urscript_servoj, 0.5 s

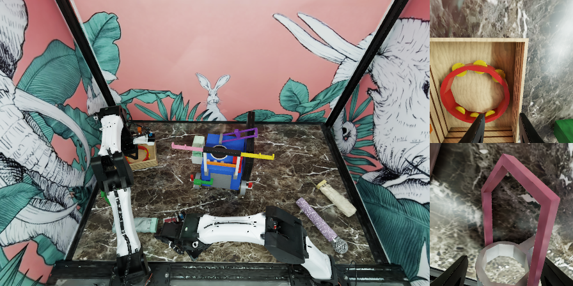R joints 81 127 99 -66 14 40, 110 91 33, 21 -11 -97, 63 -75 22, 76. L joints 12 147 147 -91 6 90, 469 412 84, 0 -11 -99, -97 -26 3, 37. Camera -122 55 888, 63 0 -77, 0 -100 1
servoj([1.4156, 2.2163, 1.7305, -1.1488, 0.2401, 0.6918]) # right
rq_move(49) # right
servoj([0.2051, 2.5572, 2.5667, -1.5965, 0.1112, 1.5765]) # left
rq_move(155) # left

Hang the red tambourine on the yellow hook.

rq_move(50) # right
servoj([0.2129, 2.5822, 2.5793, -1.6074, 0.0840, 1.5946]) # left
rq_move(152) # left
